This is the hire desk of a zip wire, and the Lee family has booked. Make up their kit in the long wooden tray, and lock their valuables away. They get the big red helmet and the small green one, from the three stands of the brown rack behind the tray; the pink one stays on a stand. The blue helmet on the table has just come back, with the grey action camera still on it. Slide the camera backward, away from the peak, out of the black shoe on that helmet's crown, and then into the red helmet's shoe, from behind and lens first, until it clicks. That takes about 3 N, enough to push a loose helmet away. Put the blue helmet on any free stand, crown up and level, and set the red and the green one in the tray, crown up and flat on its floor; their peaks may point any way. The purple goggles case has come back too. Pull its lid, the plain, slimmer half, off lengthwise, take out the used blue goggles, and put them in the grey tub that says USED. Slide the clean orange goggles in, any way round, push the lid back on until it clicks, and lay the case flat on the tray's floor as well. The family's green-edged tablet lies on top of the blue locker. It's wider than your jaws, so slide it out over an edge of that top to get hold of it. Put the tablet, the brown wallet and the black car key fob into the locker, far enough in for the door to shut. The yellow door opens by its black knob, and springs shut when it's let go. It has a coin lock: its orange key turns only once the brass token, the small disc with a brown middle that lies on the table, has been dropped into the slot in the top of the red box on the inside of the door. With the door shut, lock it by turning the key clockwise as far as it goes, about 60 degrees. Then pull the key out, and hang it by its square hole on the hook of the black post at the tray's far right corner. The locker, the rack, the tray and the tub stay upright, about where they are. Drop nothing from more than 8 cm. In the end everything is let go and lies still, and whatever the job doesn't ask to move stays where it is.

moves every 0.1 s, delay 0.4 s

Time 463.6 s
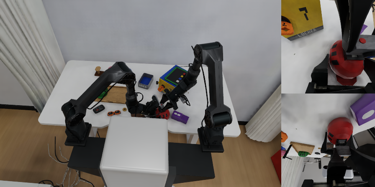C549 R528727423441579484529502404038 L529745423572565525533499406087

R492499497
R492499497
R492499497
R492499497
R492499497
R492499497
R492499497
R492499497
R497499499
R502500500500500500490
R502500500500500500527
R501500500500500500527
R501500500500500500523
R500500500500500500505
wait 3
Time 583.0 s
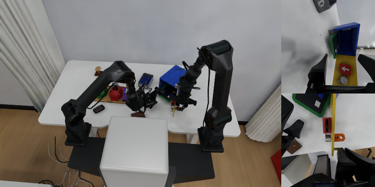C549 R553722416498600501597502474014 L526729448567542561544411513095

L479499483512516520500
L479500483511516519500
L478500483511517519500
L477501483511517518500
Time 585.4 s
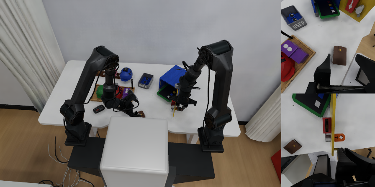C549 R553722416498600501597502474014 L491733420558577528549495413079

L496507497501505504500
L497505498500503503500
L498503499
L499503499
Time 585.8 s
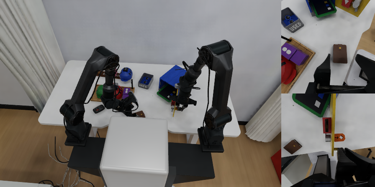C549 R553722416498600501597502474014 L490735418557578526542500409079

L499503500
L499502500
L499502500
hold
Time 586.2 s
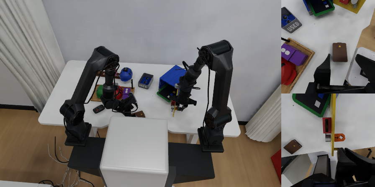C549 R553722416498600501597502474014 L489736418556579525539501408079

hold
hold
hold
hold
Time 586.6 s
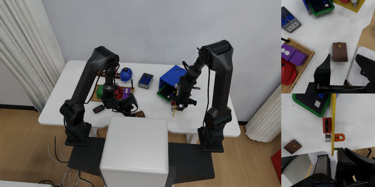C549 R553722416498600501597502474014 L489736418556579524538501408079

L501507500
L501513500499499501500
L502514501
L503511503
L504508503500499499500
L503506503
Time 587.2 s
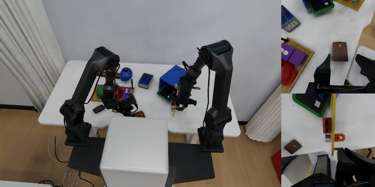C549 R553722416498600501597502474014 L489738417555580523538501408079

L503506503
L502506503500499500500
L502506503
L502504503
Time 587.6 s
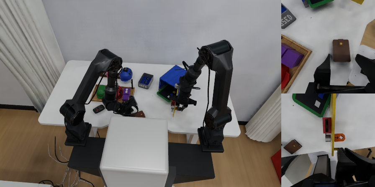C549 R553722416498600501597502474014 L489742417554581522538500407079

L501502502
L500500502500499500492
L500499502500499500492
L500499501500499500485
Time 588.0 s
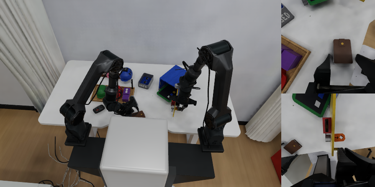C549 R553722416498600501597502474014 L490745418553582522538500407079

L500499501500499500485
L501499501500499499485
L500499501500499499485
L500499501500499500485
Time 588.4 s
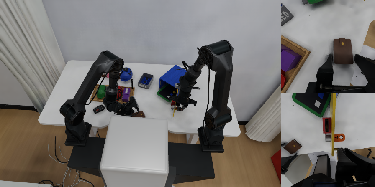C549 R553722416498600501597502474014 L490745418553582522538500407069

L501499501501499500492
L501499501501499500492
L500499501500499500492
hold
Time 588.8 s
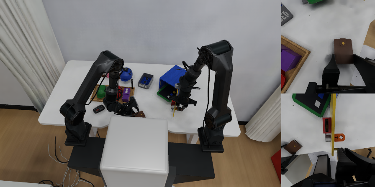C549 R553722416498600501597502474014 L490745418553582522538500407056

hold
hold
L500490501501500498490
L501479501502500497490
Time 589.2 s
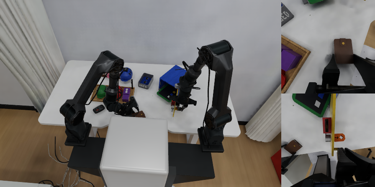C549 R553722416498600501597502474014 L490745418553582522538500408056

L511466511508501500490
L521458520513501503490
L527466526513500505490
L529478529510498504490
L529486530507497503490
L529490530505496503490
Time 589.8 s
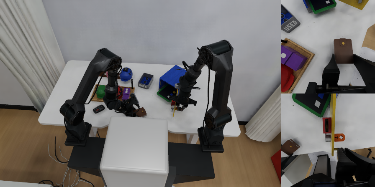C549 R553722416498600501597502474014 L492738421554580527539504408056

L530493531503496503490
L530494531502495502490
L531498529499495501490
L531502527497494501490
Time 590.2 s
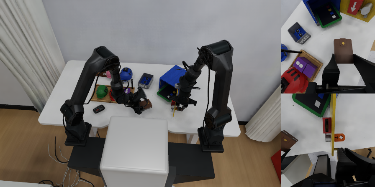C549 R553722416498600501597502474014 L501732430549579537541516410056

L530504526496494501490
L531504525495495499490
L533505525495495498490
L533505525494495498490
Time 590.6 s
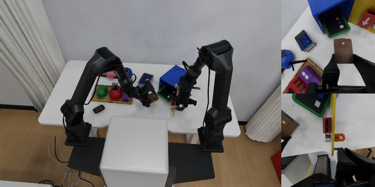C549 R553722416498600501597502474014 L511729442546579541547518414056

L531505524492496498490
L527505520491497498490
L522505517492498498490
L516504513494499499490
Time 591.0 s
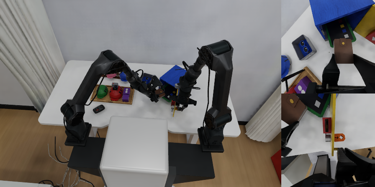C549 R553722416498600501597502474014 L521730449544580541553514416056

L512504510496499499490
L510503509498499499490
L507505509
L505506509
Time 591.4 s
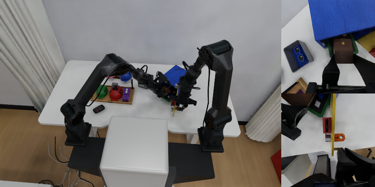C549 R553722416498600501597502474014 L531732457545582535557503418056

L502505507
L502505506
L503505506
L504506507501500499490
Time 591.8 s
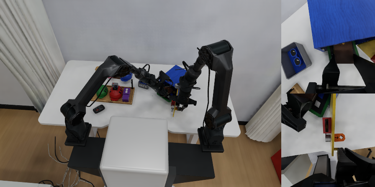C549 R553722416498600501597502474014 L534733459546582533559500419056

L504506507
L503504506
L502501505
L501499504502501500520
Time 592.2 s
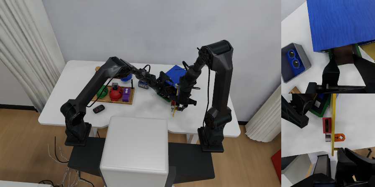C549 R553722416498600501597502474014 L535736460546583533559500419056

L501499504502501500520
L501499504502501500513
L501499503
L500500503
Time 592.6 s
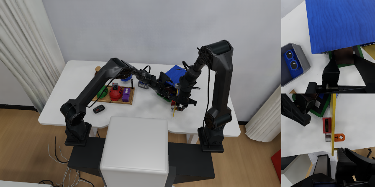C549 R553722416498600501597502474014 L536737461546582533559499420056

L499501502
hold
hold
hold
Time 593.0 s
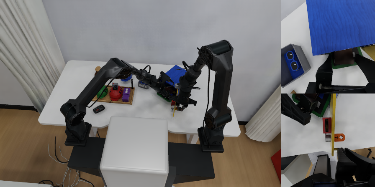C549 R553722416498600501597502474014 L536737462546582534559499420074

hold
hold
hold
L491492493499500501500
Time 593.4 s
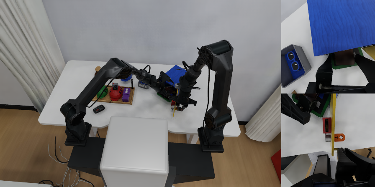C549 R553722416498600501597502474014 L536737462546582534559500419074

L482484486498500503500
L474481480496499504500
L471480478496498504500
L466481482499502505500
L461483485503505507500
L472487492504505505500
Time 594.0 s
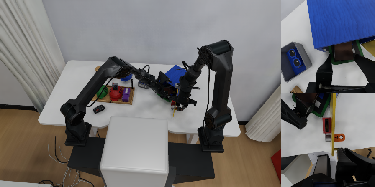C549 R553722416498600501597502474014 L534736460545583533558501419074

L470490494507505504500
L466493493510507506500
L469495493509506505500
L466496493508507506492
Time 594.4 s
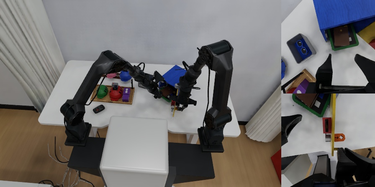C549 R553722416498600501597502474014 L522730454540586531555505417074

L463496492507507507492
L457496490506507508491
L468497492505506506495
L468498492504506505500
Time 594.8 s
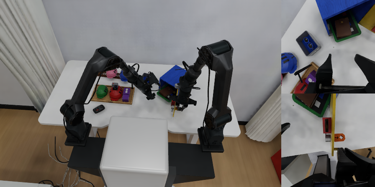C549 R553722416498600501597502474014 L512729452538585536547516413072

L464498492504507505500
L458499489503507506500
L468499491502505504500
L468499491501504503500
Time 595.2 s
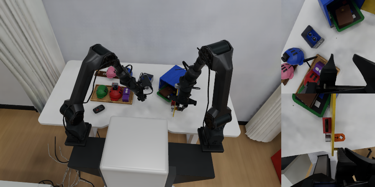C549 R553722416498600501597502474014 L500728449534586538539524411063

L464498491501504502500
L458499488500504502500
L468499490
L468500489
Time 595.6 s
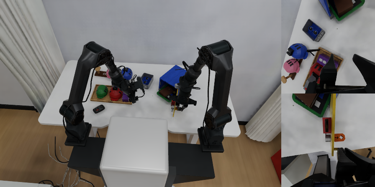C549 R553722416498600501597502474014 L488729447532587539530530409062

L465500489
L458500488498499499500
L469499489
L469499489498498498500
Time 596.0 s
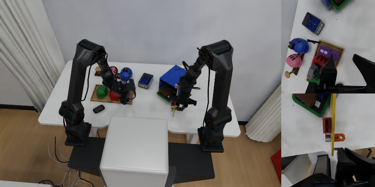C549 R553722416498600501597502474014 L477729444531587538525531408062

L466500488497496497500
L459500487497494496500
L469500488497495497500
L470500487497494495500
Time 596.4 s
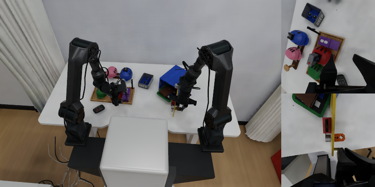C549 R553722416498600501597502474014 L465729442532587537525530408062

L466501486496491494500
L460502487495489492500
L472503486495492494500
L475505484495491493500
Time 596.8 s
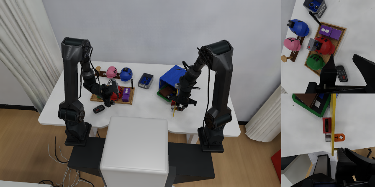C549 R553722416498600501597502474014 L455730440533587537530528409062

L476506483495490492500
L475507484495489491500
L481506485495491493500
L488508486495493493500
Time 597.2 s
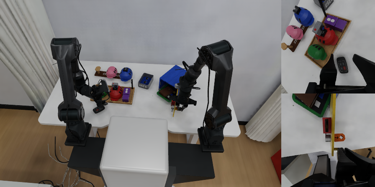C549 R553722416498600501597502474014 L442729439535585539541524412062

L493510486494494492500
L496510487495495492500
L496509490496495493500
L496507493497496495500
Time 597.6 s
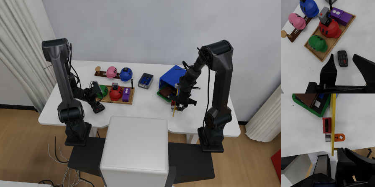C549 R553722416498600501597502474014 L434731437537583541551519416062

L496507495497496495500
L497507495497496495500
L497507495497496495500
L499505495497497496500
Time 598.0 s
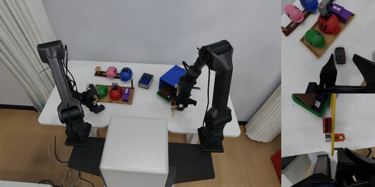C549 R553722416498600501597502474014 L432734433541582540557511418062

L501502496498498498500
L502501496
L502501496
L502501496
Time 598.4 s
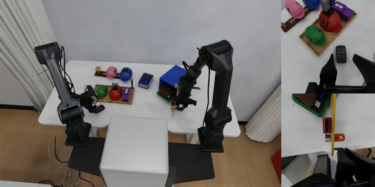C549 R553722416498600501597502474014 L430736433543581540559508420062

L502501496
L502501496
L501501496
L501501497
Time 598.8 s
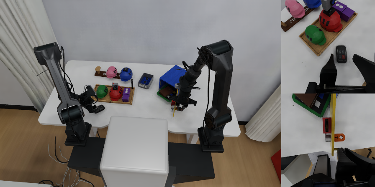C549 R553722416498600501597502474014 L430736433543581540560508420062

L501500497
L501500498
hold
hold
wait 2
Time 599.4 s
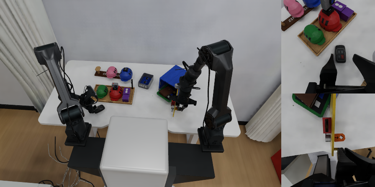C549 R553722416498600501597502474014 L430736432544581540560506420062

L500507500498500499500
L499513500497500498500
L499515502497500498500
L497514504
L498511504
L498509503500502500500
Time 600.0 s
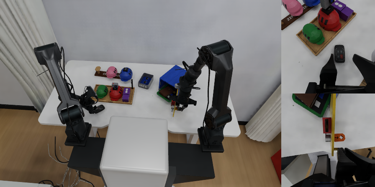C549 R553722416498600501597502474014 L431737432544581539561505421062

L498509504
L497509505500502500500
L498509504
L498506504
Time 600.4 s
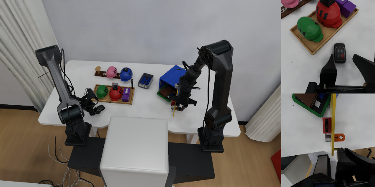C549 R553722416498600501597502474014 L431742431545581536562500422062

L498504503
L498502503
L498501503501502501492
L498501503501502501492
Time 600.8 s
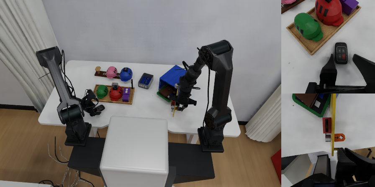C549 R553722416498600501597502474014 L431744431546582535562498422062

L498501503501502501485
L498501502501502501485
L499501501500501501485
L499501500500501501485
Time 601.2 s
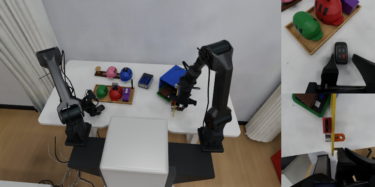C549 R553722416498600501597502474014 L431745431546582535562498422057

L500501499500501500485
L499501499500500500492
L500501499500500500492
L500500499500500500492
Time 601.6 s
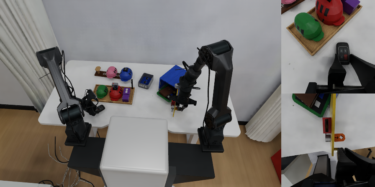C549 R553722416498600501597502474014 L430745432546581535562499421039

hold
hold
hold
L500490500501500501490
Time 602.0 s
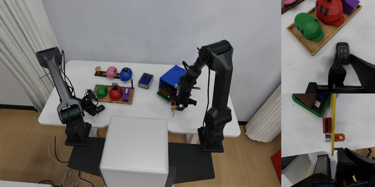C549 R553722416498600501597502474014 L430745432546581535561499421039

L500480500503500502490
L512469503505505507490
L524461507506511512490
L535467509506514513490
L539475509506514512490
L533484508504511508490
L534487508504510507490
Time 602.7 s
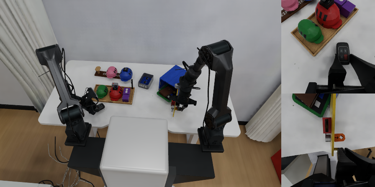C549 R553722416498600501597502474014 L432739432544582536558504418039

L537489510504509506490
L542489513505509505490
L531490514505505503490
L532490515505503502490
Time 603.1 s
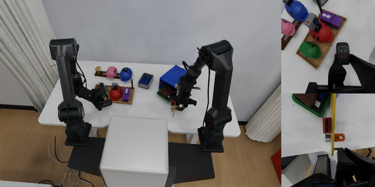C549 R553722416498600501597502474014 L442733434539586533542515411039

L536490515505502501490
L543489516506503501490
L534489514505501500490
L535489514504500499490
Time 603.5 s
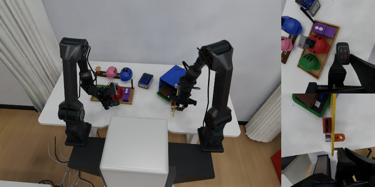C549 R553722416498600501597502474014 L455731435537588529527520406039

L539490514504499499490
L546490516504499498490
L535491513503498498490
L534493511502497498490
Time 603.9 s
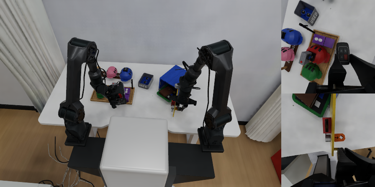C549 R553722416498600501597502474014 L464731437535589530522523405039

L538494510501496497490
L545494511501495496490
L536493509501496496490
L536493509500494496490
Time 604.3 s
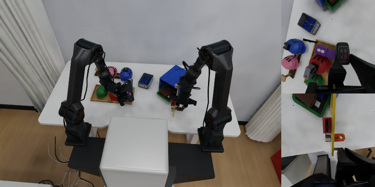C549 R553722416498600501597502474014 L477729441535588533521527406039

L539493511499493495490
L546493512499492494490
L536493510499494494490
L536493509498493494490
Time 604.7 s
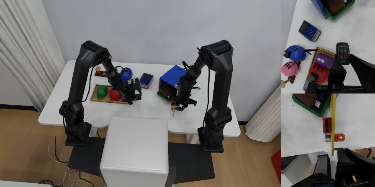C549 R553722416498600501597502474014 L487729444535587534523527407039

L539493510497492493490
L547492512497491492490
L537491510498492492490
L537492510496491493490
